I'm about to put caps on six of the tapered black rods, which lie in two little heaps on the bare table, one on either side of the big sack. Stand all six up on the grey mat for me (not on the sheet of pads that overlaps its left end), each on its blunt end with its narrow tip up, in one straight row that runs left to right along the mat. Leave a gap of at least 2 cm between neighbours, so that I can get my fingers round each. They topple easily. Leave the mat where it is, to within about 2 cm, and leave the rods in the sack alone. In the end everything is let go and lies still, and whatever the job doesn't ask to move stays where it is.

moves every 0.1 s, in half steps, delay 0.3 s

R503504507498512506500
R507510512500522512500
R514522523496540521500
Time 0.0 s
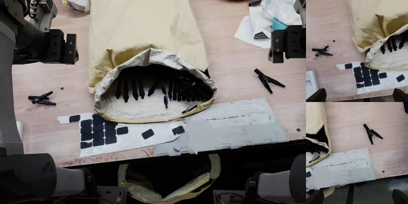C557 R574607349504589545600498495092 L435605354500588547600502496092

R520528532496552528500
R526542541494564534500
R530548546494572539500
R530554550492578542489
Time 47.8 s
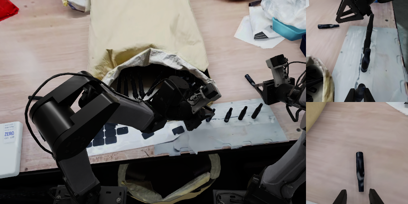C557 R583670376470560574594505534031 L537664345584549522527497404014

R503488509507500497500 L513464499509506487490
R501494503 L511470502508504488490
R502496501 L506478502507502493490
L503484502505500496490
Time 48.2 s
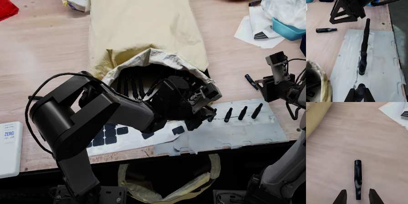C557 R583668379470556577593500536031 L539662344586546520524497403014

L501490503
L499494502
L499494502
L499494502
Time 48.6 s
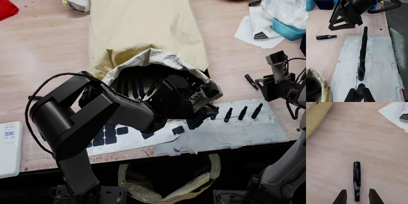C557 R583667379470555578593499536031 L540660344588542520522499403014

L499494502
L499494502
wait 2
L499504502
L499504502
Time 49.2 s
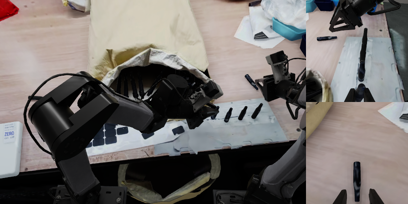C557 R583667379470555578593499536031 L540659344589542520522499403014

L499504502
L499504502
L499504502
L499504502
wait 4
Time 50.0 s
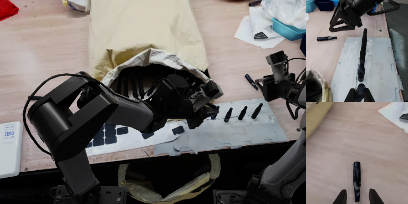C557 R583667379470555578593499536031 L540659344589542520522499403014

hold
R493506515 L499514502497498498490
R487512527 L498528503492496495490
R482524539 L498534503487494494490
R490532546 L497542505485492493490
R505530541502504497500 L497536505486492496490
R515522540504506493500 L498528506492494495490
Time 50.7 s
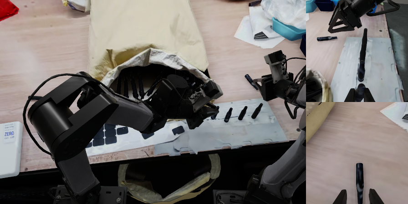C557 R580667380469555577593501537031 L540659344589541520523498403014

R517516540508504491500 L498522506493496496490
R516514539508504491500 L498522506495498497490
R516518534505504492500 L495528504
R517518530505504492500 L495528504
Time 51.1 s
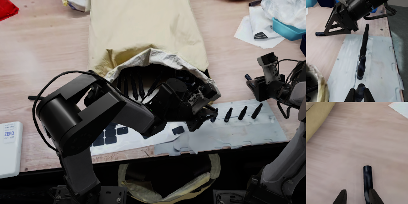C557 R577672382466556576592504538031 L540662344589541520525494403013

R517516530505506492500 L495528504
R516518527505506492500 L495526504
R514518526504504493500 L493524503
R514520523504504493500 L494524501
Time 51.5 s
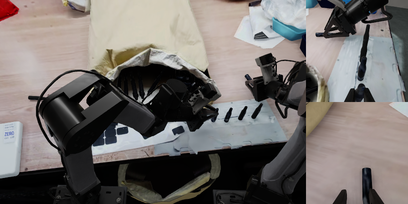C557 R577675384466556576592503539031 L540663345589540521525494403013

R513520520503504495500 L494522501
R512518518502504494500 L496520500
R511516516500504496500 L497508501
R512516515500504496500
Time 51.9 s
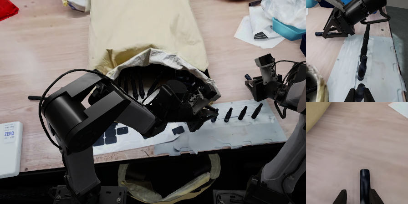C557 R578676385467555577592501538031 L540664345589540521525493403013

R512516515500504496500
R512516515500504496500
R510512514500504496500
R509500513503504495500
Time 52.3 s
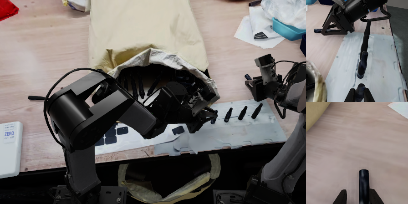C557 R578676385467554577592501538031 L540665344589540521526492404013

R506496509
R504498505
hold
hold
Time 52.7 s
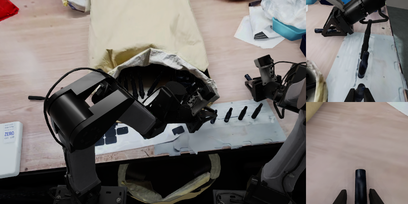C557 R579678386469555578593500537031 L540665345589540520526492404013

hold
hold
R498498499499500502475 L500502500500500500523
R500500500499500502475 L500502500500500500523
